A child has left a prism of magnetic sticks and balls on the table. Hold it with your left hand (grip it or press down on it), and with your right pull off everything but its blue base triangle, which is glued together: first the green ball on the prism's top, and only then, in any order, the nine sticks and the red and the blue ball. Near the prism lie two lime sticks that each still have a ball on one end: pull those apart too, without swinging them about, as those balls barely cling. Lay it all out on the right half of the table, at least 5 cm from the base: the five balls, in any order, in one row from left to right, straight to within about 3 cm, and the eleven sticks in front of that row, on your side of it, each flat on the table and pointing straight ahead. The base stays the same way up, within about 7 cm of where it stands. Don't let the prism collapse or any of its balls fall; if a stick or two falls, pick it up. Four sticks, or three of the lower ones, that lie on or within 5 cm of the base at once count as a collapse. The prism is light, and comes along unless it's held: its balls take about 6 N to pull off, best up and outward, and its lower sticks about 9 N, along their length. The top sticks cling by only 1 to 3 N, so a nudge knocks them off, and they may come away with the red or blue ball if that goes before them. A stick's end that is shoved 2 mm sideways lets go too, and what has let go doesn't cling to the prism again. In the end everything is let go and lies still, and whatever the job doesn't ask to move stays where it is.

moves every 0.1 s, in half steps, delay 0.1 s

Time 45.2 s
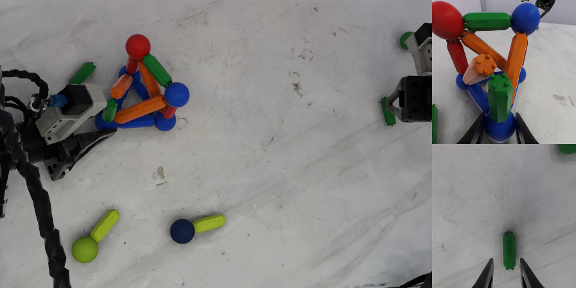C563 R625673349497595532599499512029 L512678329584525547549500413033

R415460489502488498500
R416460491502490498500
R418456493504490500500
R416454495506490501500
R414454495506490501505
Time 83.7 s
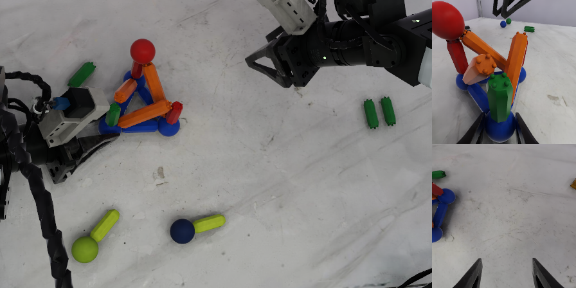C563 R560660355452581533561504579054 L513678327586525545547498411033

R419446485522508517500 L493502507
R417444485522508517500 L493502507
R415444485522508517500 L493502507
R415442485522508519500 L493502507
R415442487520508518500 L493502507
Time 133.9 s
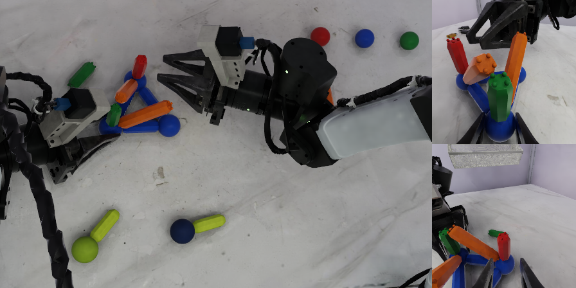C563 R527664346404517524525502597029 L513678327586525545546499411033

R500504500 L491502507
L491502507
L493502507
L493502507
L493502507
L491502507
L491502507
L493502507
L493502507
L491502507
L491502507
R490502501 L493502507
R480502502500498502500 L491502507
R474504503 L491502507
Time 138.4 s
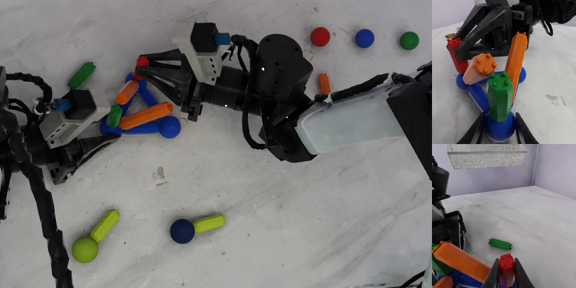C563 R519665346404515522523502597017 L514678327587525544545499411033

R540492498 L489502513502492504490
R552478502496500496490 L486502517502490504490
R562464505 L484502518502488504490
R572460506487510487490 L481502522502488504490
R564456499480516480490 L484502520502488504490
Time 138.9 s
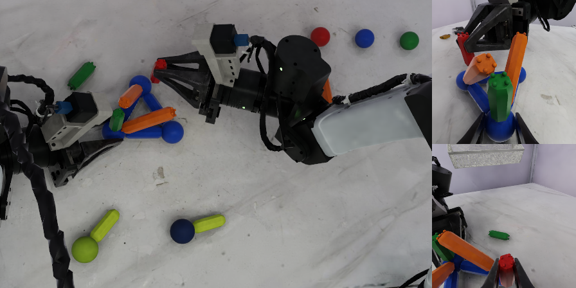C563 R527664347404518524525505597017 L515678326588524541543498410033

R561468493473520473490 L484502520502488504490
R565488495467524468490 L484502520502488504490
R573516498462526464490 L484502520502488504490
R581534499456530459490 L484502520502488504490
R585538495454530459490 L484502520502488504490
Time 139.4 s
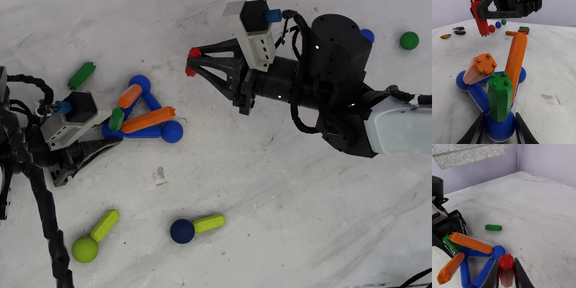C563 R537657347411534531537513592017 L514678326588524541543498410033

R583532493456530459490 L484502520502488504490
R581522497458530461490 L484502520502488504490
R579514499460532463490 L484502520502488504490
R579510497460532463490 L484502520502488504490
R581512493460530463490 L484502520502488504490
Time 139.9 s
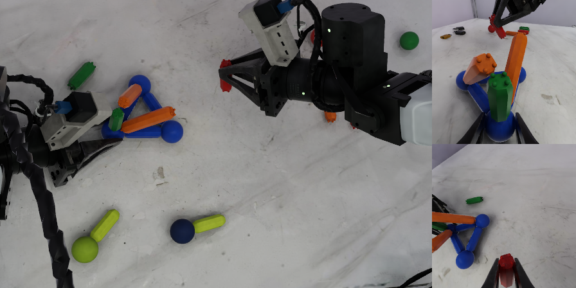C563 R550663347429562533558524578017 L514678326588524541543498410033

R583510491460530463490 L484502520502488504490
R584510487460530463490 L484502520502488504490
R584510485460530463490 L484502520502488504490
R584510483460530463490 L484502520502488504490
R587516481458530463490 L484502520502488504490
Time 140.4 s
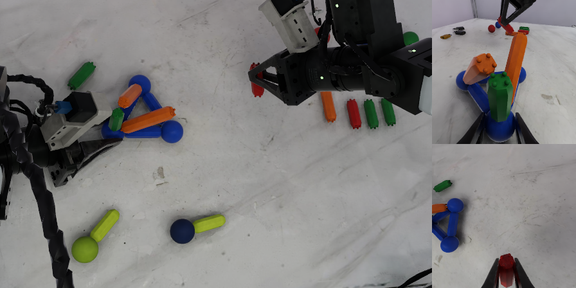C563 R562664349450581529576525560017 L514678326588524541543498410033

R587524477454530461490 L484502520502488504490
R587530473452530461490 L484502520502488504490
R588528471450530460490 L484502520502488504490
R590524470452530461490 L484502520502488504490
R590522470452530461490 L484502520502488504490
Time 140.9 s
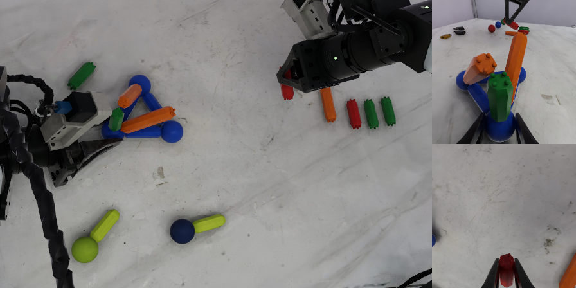C563 R575667350472594517590519540017 L514678326588524541543498410033

R588526465452530461490 L484502520502488504490
R586528463450530460490 L484502520502488504490
R577534460452528461490 L484502520502488504490
R565536459454526463490 L484502520502488504490
R551528459461520470490 L484502520502488504490
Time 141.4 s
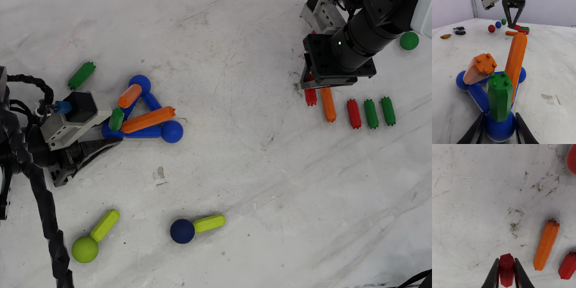C563 R587673351493600498598507519017 L514678326588524541543498410033

R538522462472514479490 L484502520502488504490
R530516463479508486490 L484502520502488504490
R526514467485504490490 L484502520502488504490
R524518468485502492490 L484502520502488504490
R522524468485502492490 L484502520502488504490
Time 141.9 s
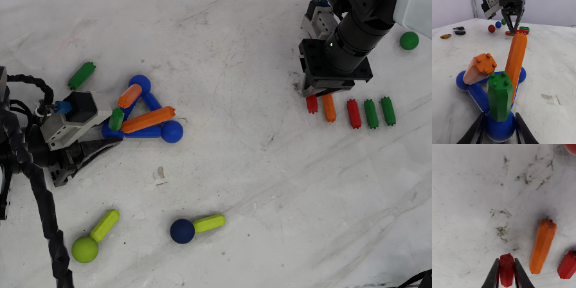C563 R589677350501600491599501512017 L514678326588524541543498410033

R521520470485502494490 L484502520502488504490
R521520470487502495490 L484502520502488504490
R521520470487502495490 L484502520502488504490
R519518470487502495490 L484502520502488504490
R519512472487502495490 L484502520502488504490
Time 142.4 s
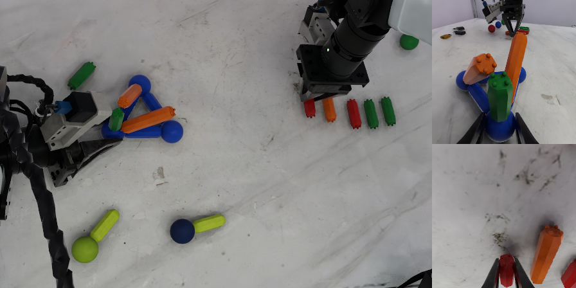C563 R590680350501599490599500512017 L514678326588524541543498410033

R519508472487500495490 L484502520502488504490
R519506470487500495490 L484502520502488504490
R520506468487500495490 L484502520502488504490
R520506468487500495490 L484502520502488504490
R517504472487500495490 L484502520502488504490
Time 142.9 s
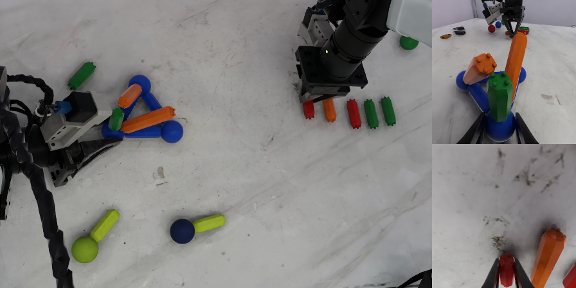C563 R590681350501599490599500512017 L514678326588524541543498410033

R515504473489500495490 L484502520502488504490
R513502477490500495490 L484502520502488504490
R507502487494500497490 L484502520502488504490
R503500492 L484502520502488504490
L484502520502488504490
